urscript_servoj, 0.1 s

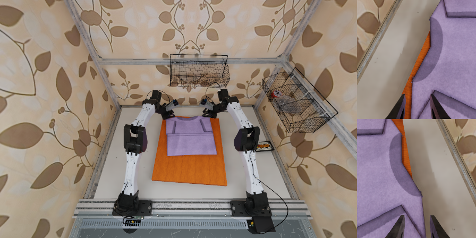R joints 9 151 150 -63 -38 -60, 562 -110 128, 23 67 -71, 97 -25 8, 31. L joints -10 140 130 -51 36 53, 551 108 133, 28 -64 -71, -94 -33 -7, 31. Camera -124 60 913, 63 1 -78, 1 -100 -1
servoj([0.1594, 2.6405, 2.6148, -1.1055, -0.6602, -1.0432]) # right
rq_move(171) # right
servoj([-0.1681, 2.4475, 2.2758, -0.8907, 0.6230, 0.9226]) # left
rq_move(171) # left

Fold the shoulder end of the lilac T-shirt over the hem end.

servoj([0.1659, 2.6688, 2.5925, -0.9977, -0.7118, -1.0277]) # right
rq_move(168) # right
servoj([-0.1619, 2.5474, 2.4050, -0.9515, 0.6436, 0.9394]) # left
rq_move(169) # left
